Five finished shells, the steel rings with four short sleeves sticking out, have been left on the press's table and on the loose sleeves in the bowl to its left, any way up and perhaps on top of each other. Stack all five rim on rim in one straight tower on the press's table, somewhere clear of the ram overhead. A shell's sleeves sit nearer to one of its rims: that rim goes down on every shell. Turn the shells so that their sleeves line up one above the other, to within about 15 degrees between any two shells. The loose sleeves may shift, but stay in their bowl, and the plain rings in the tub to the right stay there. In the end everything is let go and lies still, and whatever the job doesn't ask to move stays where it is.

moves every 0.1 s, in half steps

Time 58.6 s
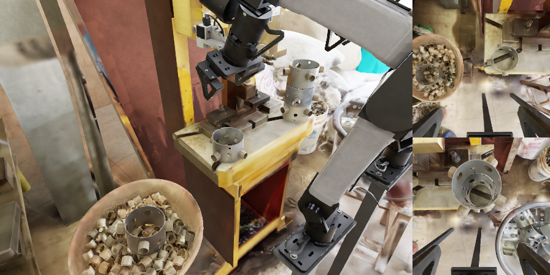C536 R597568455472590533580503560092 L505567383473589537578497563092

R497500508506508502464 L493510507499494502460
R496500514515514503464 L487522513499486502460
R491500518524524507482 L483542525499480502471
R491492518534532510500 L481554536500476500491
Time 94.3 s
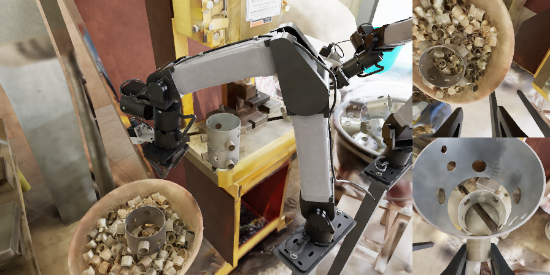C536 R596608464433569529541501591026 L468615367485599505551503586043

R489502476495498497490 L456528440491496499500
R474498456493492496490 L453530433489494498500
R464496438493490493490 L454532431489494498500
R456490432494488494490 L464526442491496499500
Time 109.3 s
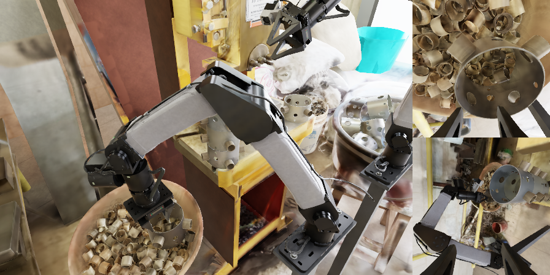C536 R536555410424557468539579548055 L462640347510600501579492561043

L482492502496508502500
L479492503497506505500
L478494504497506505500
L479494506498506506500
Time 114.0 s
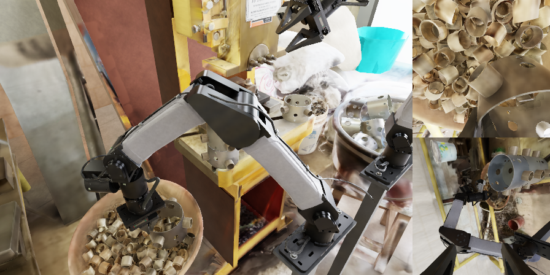C536 R542548407422558476555581519055 L455647346503600498582499558005

L495448504
L495448504
L495448504
L497450505
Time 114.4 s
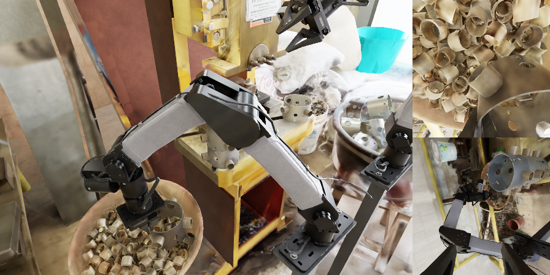C536 R542548407422558476555581519055 L455647346503600497582499558005

L497450505
L494452506
L494456506503500507496
L500464514512500508496
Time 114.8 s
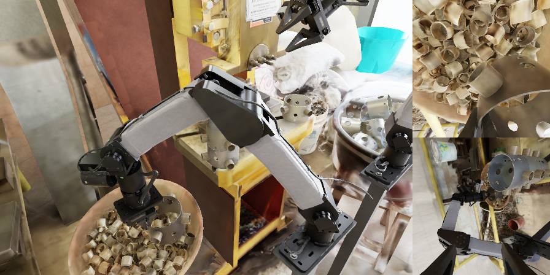C536 R542548407422558476555581519055 L454642346501600497582500558005

L511476524520500506496
L516460537528502512496
L518446545537502517496
L513428549541504525496
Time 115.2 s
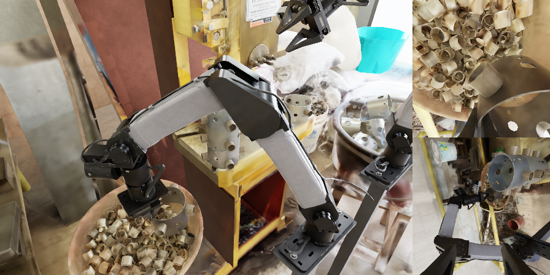C536 R542548407422558476555581519055 L458635349498600506582498558005

L505418554543504529496
L502422552542504528496
L503426553542504528496
L509428552544506527496
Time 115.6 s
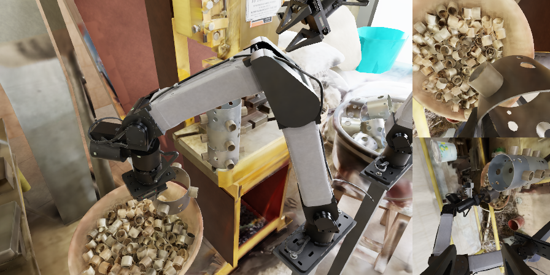C536 R542548407422558476555581519055 L460623354488597520582499557005

L508430549543506526496
L506422552545506530496
L505416554546506533496
L505422554544506532496
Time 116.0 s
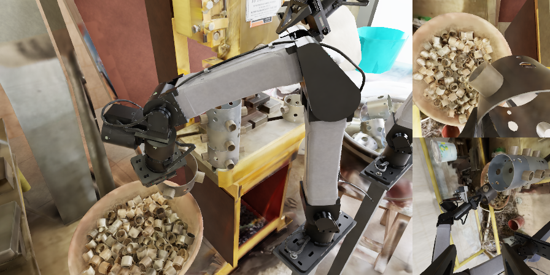C536 R542548407422558476555581519055 L466611358477590536583499556005

L505418554546506533496
L505416554548506532496
L505420551547506531496
L506414552547508531496
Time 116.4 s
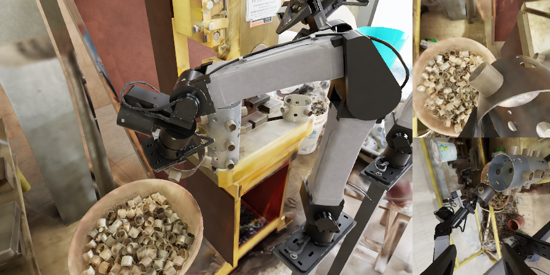C536 R542548407422558476555581519055 L470600363468581549584500554005

L510408554548510532496
L511408553548510532496
L514402550548512532496
L516398549547512534496
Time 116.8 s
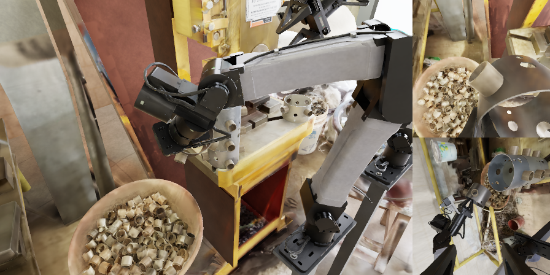C536 R542548407422558476555581519055 L475589367461569561585501553005

L516396549547514534496
L522396553547516534496
L526396555546520535496
L531398559546522535496
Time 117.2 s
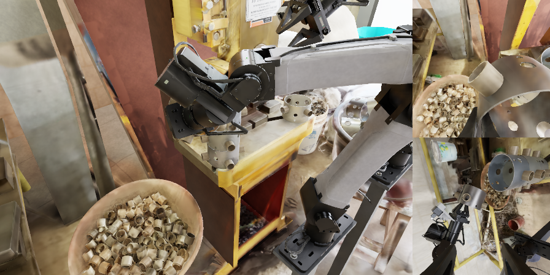C536 R542548407422558476555581519055 L481577371455554572586503551005

L517418550536520529496
L524418554537522532496
L532416557537522534496
L538416559538522537496
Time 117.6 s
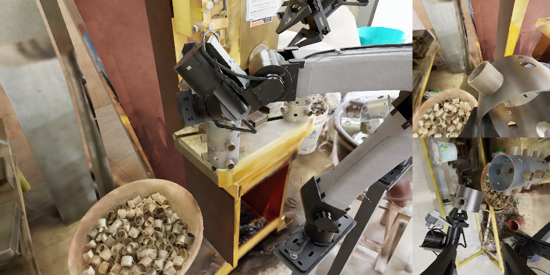C536 R542548407422558476554582520055 L486570376454541579587505548005

L542412559537522539496
L541416558537522539496
L536430555535518538496
L533438551533514537496
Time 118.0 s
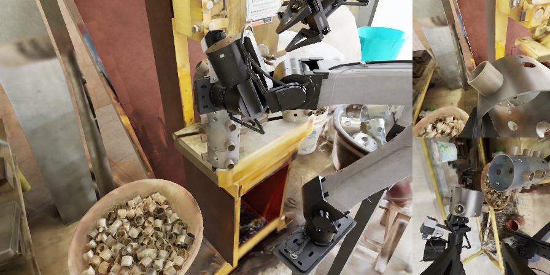C536 R542548407422558476554582520055 L494564382456526586590509543005

L528440545533512537496
L523438542532508535496
L519438537532506535496
L521440533530506534496
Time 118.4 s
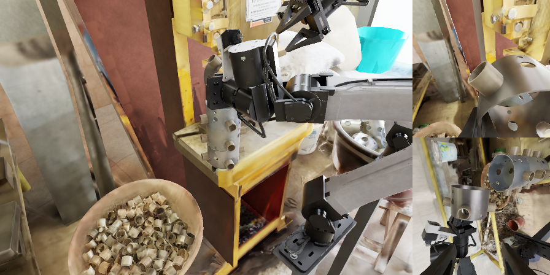C536 R542548407422558476554582520055 L500563388459515590591511540005

L522440529531506533496
L521440526529506532496
L521442526529506532496
L521444523528504530496
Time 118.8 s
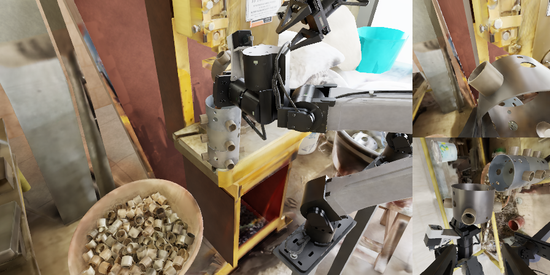C536 R542548407422558476554582520055 L504562392462507592592513537005

L520448520527504528496
L518450517525504524496
L514456514521504519496
L513462513516504516496
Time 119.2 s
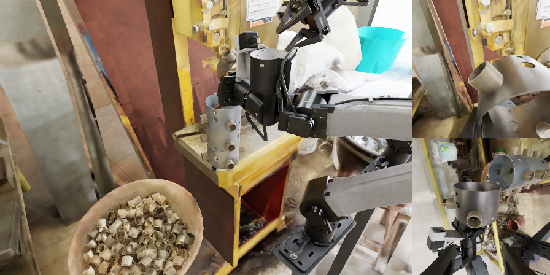C536 R542548407422558476554582520055 L507563394464504593593514535005

L511464512514504514496
L509470511513504513496
L509476511512504511496
L509482511511504509496
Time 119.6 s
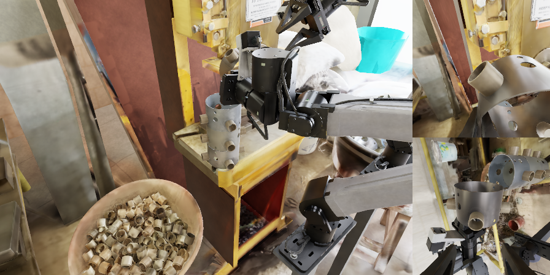C536 R542548407422558476554582520055 L509563395466504594593514533005

L511484509510504507496
L506482509509502508496
L503478507511502509496
L501474506512500511496
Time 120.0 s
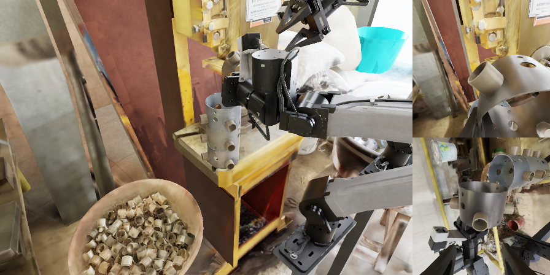C536 R542548407422558476554582520055 L510564396467506594594512532005

L499472504513500513496
L499472504513500513496
L501472506513502513496
L501468506513502513496
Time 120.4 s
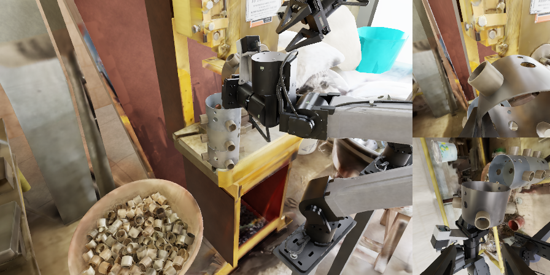C536 R542548407422558476554582520055 L510566396467507594594511532005

L499460504513502516496
L499458504513500516496
L498462503512500515496
L499470502510500514496
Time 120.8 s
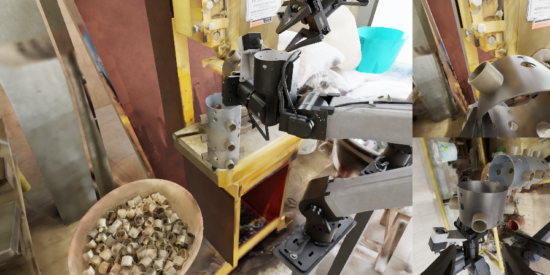C536 R542548407422558476554582520055 L510563396467502594594512532005

L497476501507500512496
L497484501504500508496
L497490501
L498496499
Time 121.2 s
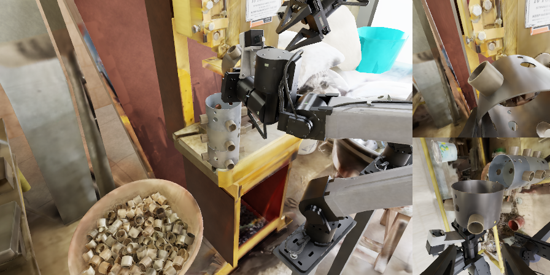C536 R542548407422558476554582520055 L510561397467499595593515532005

hold
hold
hold
hold
R485506504502506501500
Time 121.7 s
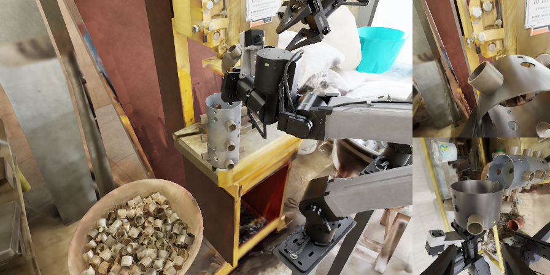C536 R542548407422558476554582520055 L510561397467498595593515532005

R470512509503514502500
R459520504502516501500
R458528501497516498500
R463530502495514497500
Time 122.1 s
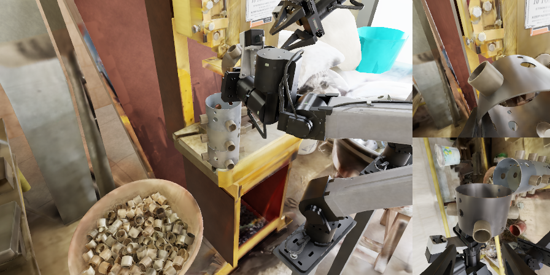C536 R537548406420556480553582521055 L510561397467498595593515532005

R467530507495512497500
R471534504494510494500
R476536501493506493500
R476538496494504491500
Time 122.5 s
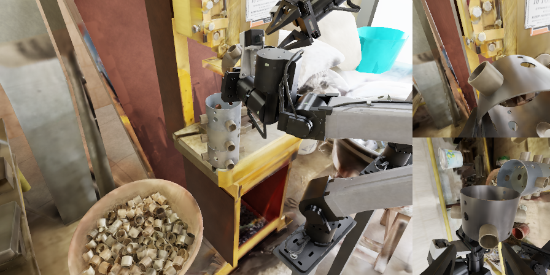C536 R535548404418555482551583520055 L510561397467498595593515532005

R478542497494502491500
R479544498493502488500
R482546498492502487500
R484544502493502488500
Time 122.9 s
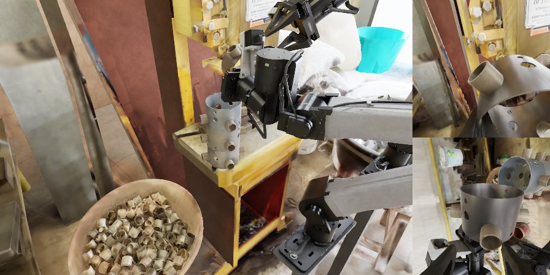C536 R534548403418555481551584521055 L510561397467498595593515532005

R486542503493502488500
R487542506493504488500
R487540506493504488500
R487540506493504488500
R487540506493504488500
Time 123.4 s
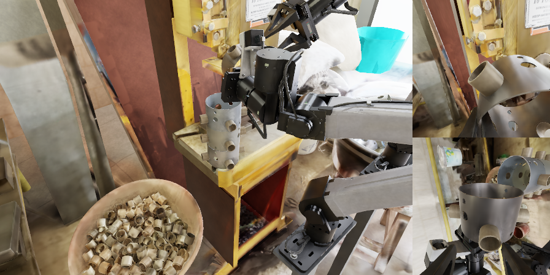C536 R533550403419556481552583520055 L510561397467499595593515532005

R488536504495502489500
R492524502496502495500
R497508501
hold
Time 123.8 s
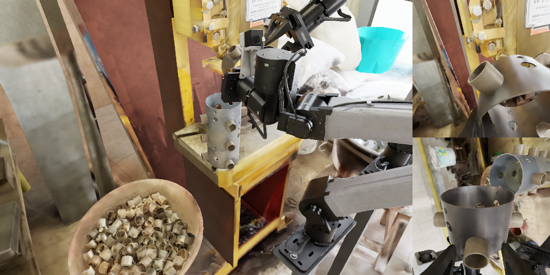C536 R532555403421559480556581517055 L510561397467499595593515532005

R502492501
R503492499
R503494499
R503494499
R503494499
R503496499
R503494499
R503494499
R503494499
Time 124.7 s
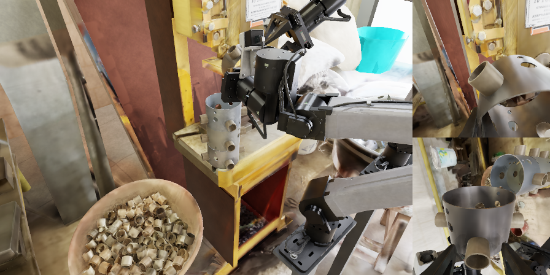C536 R531554404421558481556581517055 L510561397467499595593515532005

R503496499500500500460
R503496499500500500460
R503496499500500500464
R503496499500500500475
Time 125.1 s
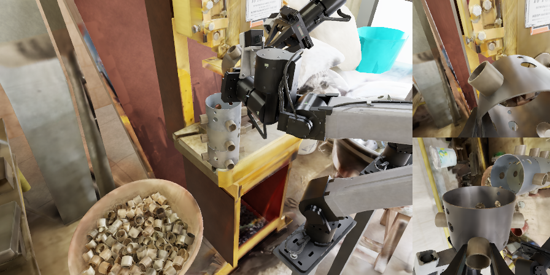C536 R531554404421558480556581517025 L510561397467499595593515532005

R503496499500500500475
R503496499500500500475
R503496499 L500508500497500498540
R503496499 L499518502496500495540
R501494498 L508526491494504491527
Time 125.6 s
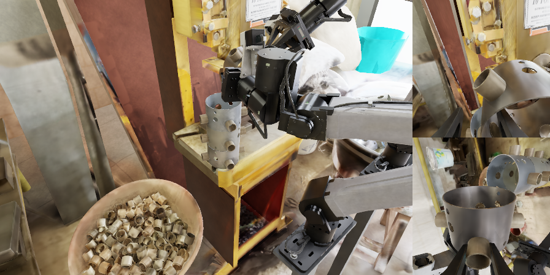C536 R532556404423560481558580516025 L510560396467498594593516533043

R497486498 L517534482493508486500
R493478500502498508490 L522538467492508483500
R491474499502498511490 L529548459491510477500
R489472509509496516490 L523556458490506472500
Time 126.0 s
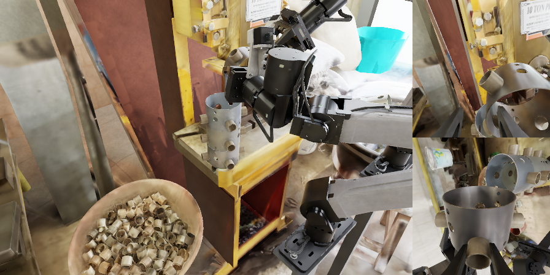C536 R533556404423561481558580516025 L512557389466495594592518534043

R485474519516494520490 L517562461488502468500
R481464521526490529490 L504550464488496468500
R477456523532486538490 L495540468488492471500
R470458523539484545490 L490532472489490473500
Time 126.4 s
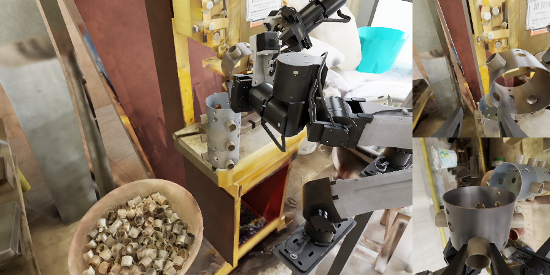C536 R531555406419557484552581525025 L512559382460499591591514540043

R466460526544482549490 L492526473489490476500
R461462522551480550490 L489532476489492476500
R460462521554482553490 L487538479491492474500
R458460506556480554490 L488540482492494473500
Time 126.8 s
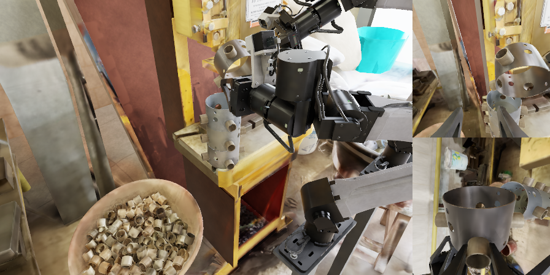C536 R528557409413548487539581544025 L509559377452504588587511547043

R458456494556478557490 L487540484492494473500
R459452490557474559490 L484538484493494474500
R460452488557474559490 L483540486494494472500
R461464501558474558490 L484540487495494475500
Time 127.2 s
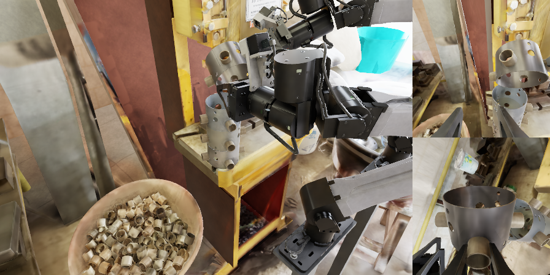C536 R523559410408537488522574563025 L507560374447508585585507552043

R461474512559476556490 L486536488496494478500
R466478518559476556490 L488530489496494481500
R470482521560478554490 L488526489497494483500
R476486522561480553490 L488526492497496486500
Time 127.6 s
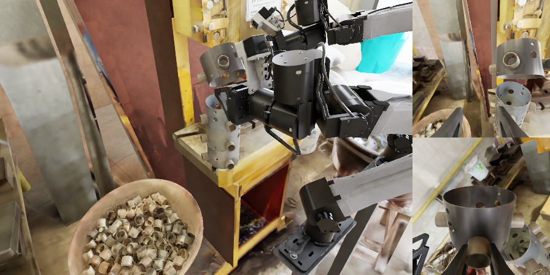C536 R520562412404524486503560580025 L506560372444509583583506555043

R482492517561482550490 L491526496497498486500
R490496508559482549490 L494526498497500486500
R498498503560482547490 L493528500497500486500
R501500498558482546490 L493526500497500486500
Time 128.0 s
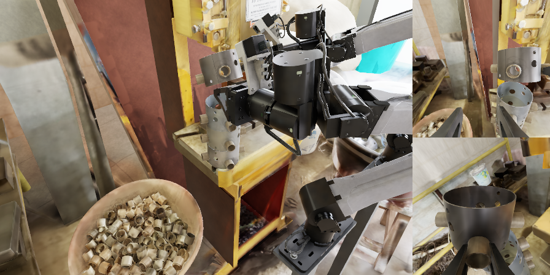C536 R519566414402514485492543590025 L505560372444509582583506556043

R505504496559482544490 L494526501497500486500
R505506496553484540490 L494524501497500486500
R505508496551486536490 L497518501499500490500
R506508499544488532490 L500508500
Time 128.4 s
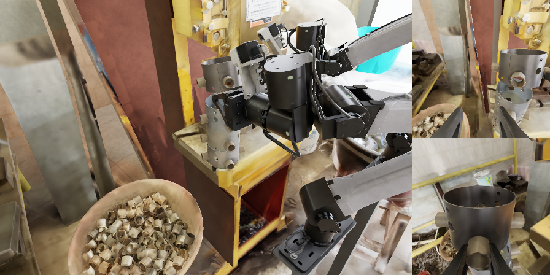C536 R520571415402505480481519596025 L504564372444513582583502556043

R506508499539490528490
R506502499529492524490
R504504498526492519490
R503504495522492517490
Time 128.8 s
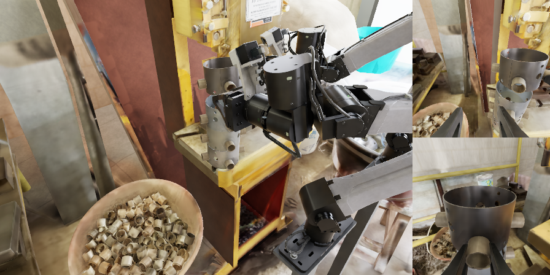C536 R521572415403501478478507597025 L505564371444514582583501556043

R502510497519492515490
R502518497515494510490
R503522499512494508490
R503520499510496507490
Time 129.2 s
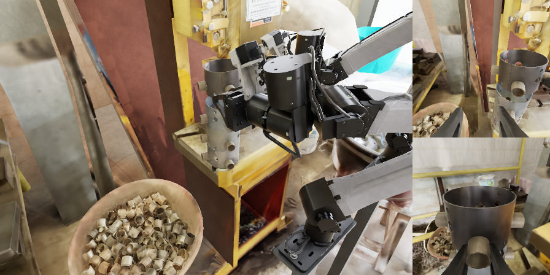C536 R520574414403501476476503597025 L505564371444514582583501556043

R503512499509496508490
R503508499507496507490
R503506499507496507490
R503506499507496507490
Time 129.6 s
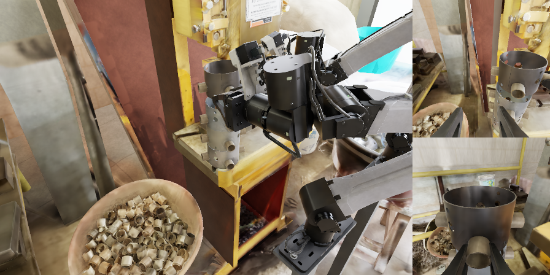C536 R521575414403501475475502597025 L505564371444514582583501556043

R503506499507498507490
R503504499506498506490
R503498499504498505490
R500492500504498505490
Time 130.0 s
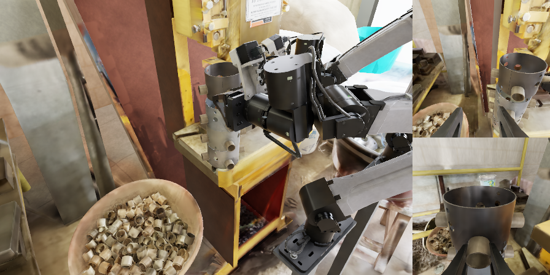C536 R521576414403500474474500597025 L505564371444513582583501556043

R500492500
hold
hold
hold
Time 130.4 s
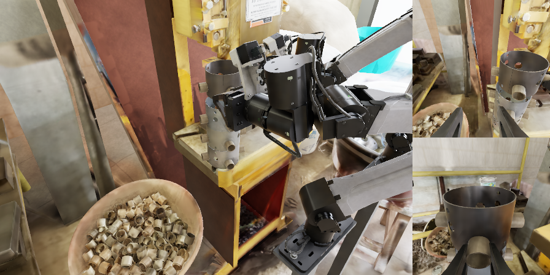C536 R521575414404498474474498596025 L505564371444513582583501556043

hold
R497508501499498502490
R497514501497496505490
R497520501497496505490
R497520501
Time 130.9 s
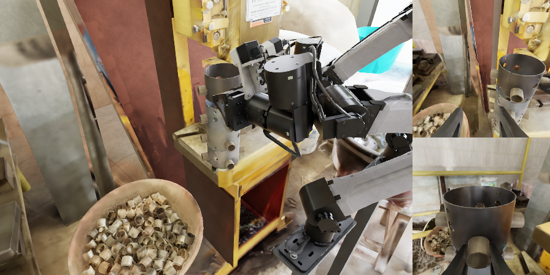C536 R520578414404497472472497596025 L505564371444513582583502556043

R497514501498496503490
hold
R502502501497498501490
R502502501
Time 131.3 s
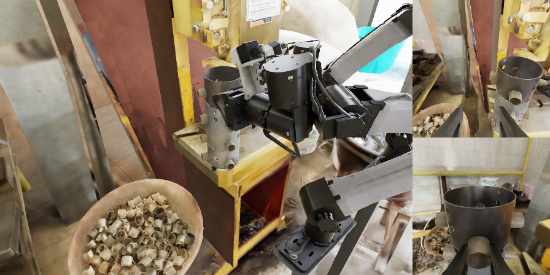C536 R520580415404497471471496596025 L505564371444513582583502556043

R502502501495500497490
R502504501495500497490
R502506501
R502508501496502499490
R502510501
R502514501
